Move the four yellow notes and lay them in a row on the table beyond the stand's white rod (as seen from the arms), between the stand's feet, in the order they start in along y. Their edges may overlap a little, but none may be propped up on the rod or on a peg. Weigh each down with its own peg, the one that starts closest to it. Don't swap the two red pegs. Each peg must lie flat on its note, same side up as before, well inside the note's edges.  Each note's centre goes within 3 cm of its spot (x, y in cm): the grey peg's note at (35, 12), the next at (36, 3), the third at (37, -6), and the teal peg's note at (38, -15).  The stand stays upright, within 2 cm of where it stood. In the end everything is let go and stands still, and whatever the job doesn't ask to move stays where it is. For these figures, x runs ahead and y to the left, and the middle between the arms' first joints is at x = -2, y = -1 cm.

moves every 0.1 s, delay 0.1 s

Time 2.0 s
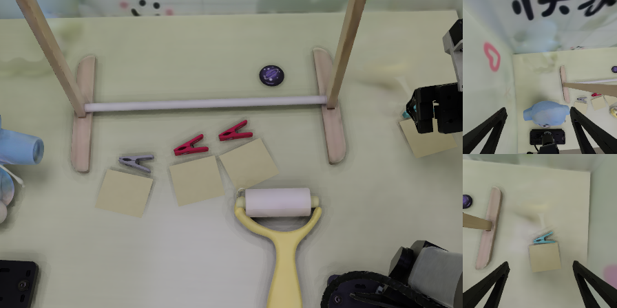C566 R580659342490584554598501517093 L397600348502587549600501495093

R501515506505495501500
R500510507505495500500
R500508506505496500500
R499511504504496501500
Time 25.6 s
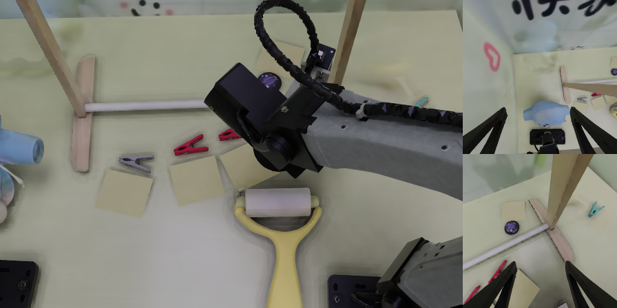C566 R528658336527574562591502458071 L397601348502587549600501495093

R545501475496512498500
R536501481496510498500
R537502484495510498500
R539504485493511499500
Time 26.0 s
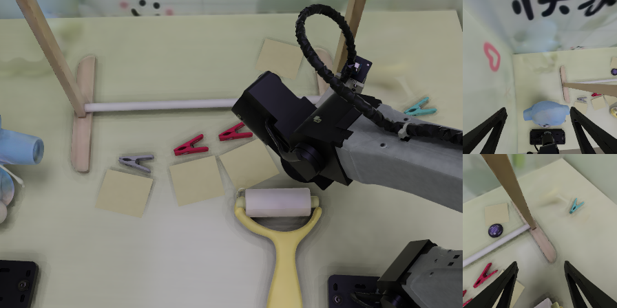C566 R538658331532574559587502450069 L397601348502587549600501495093

R543504485492512500500
R544503487492512500495
R544504489491511500495
R543506493490510500494
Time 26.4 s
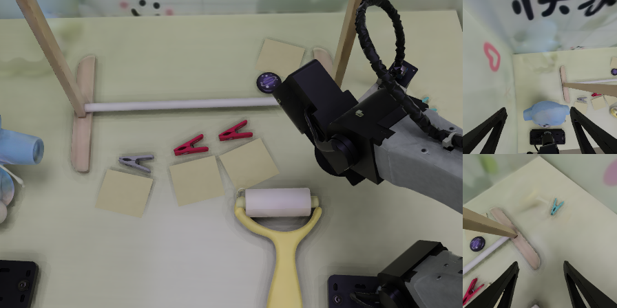C566 R551657329537577551578504437065 L397601348502587549600501495093

R540505497490509501494
R535505502490508502494
R532504508491507503494
R530502519493508504494
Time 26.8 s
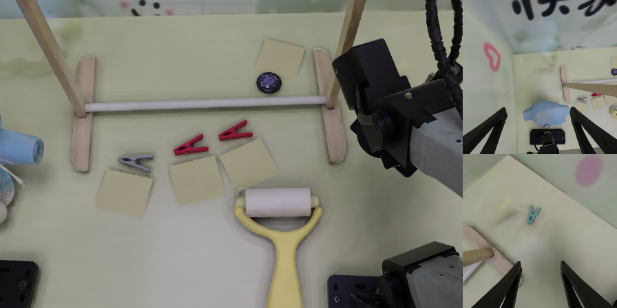C566 R566659328543582538566501425057 L397601348502587549600501495093

R529499529494509505500
R519497527496506504500
R516499530497507505500
R516501532496509506500
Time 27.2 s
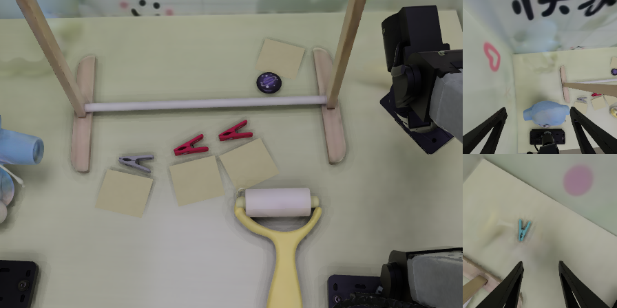C566 R575659334543586528556499417053 L397601348502587549600501495093

R517508536495511507500
R514512533496511506500
R508514524497509505500
R504516516498508505500
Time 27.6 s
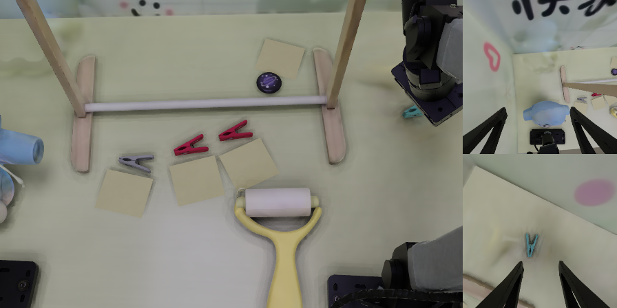C566 R580661345541589520548498412053 L397601348502587549600501495093

R503515512499507504500
R503515510499506503500
R503514509499505502500
R503512509499505502500
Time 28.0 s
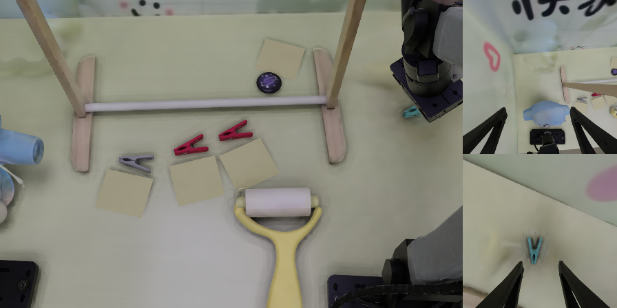C566 R581666347539591516543498410053 L397601348502587549600501495093

R503510508499504502500
R503510508499504502500
R503510507499504502500
R503510507499504501500
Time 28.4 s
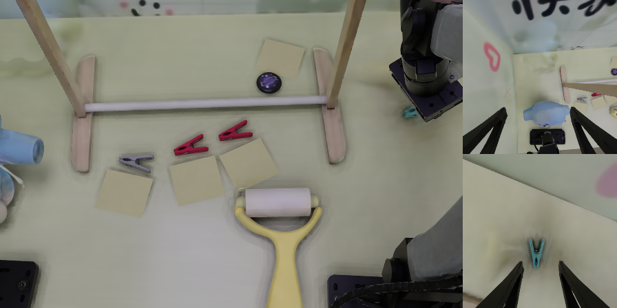C566 R581669349538591515541498409053 L397601348502587549600501495093

R502507506499503501500
R502505505
R502503504
R502503503
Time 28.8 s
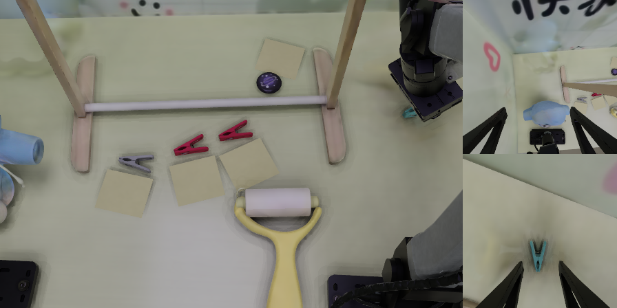C566 R581670350537592515539499408053 L397601348502587549600501495093

R502503503
R502503502
R502503501
R501502499
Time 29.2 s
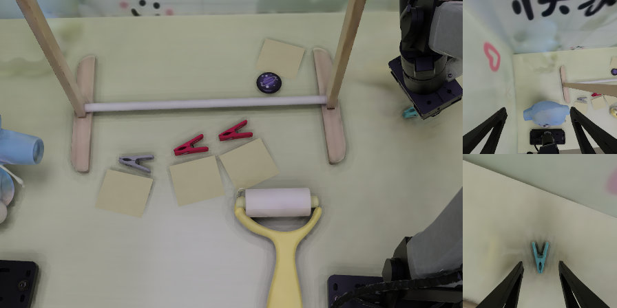C566 R581670351537592515539499408053 L397601348502587549600501495093

R501501499
hold
hold
R500501498
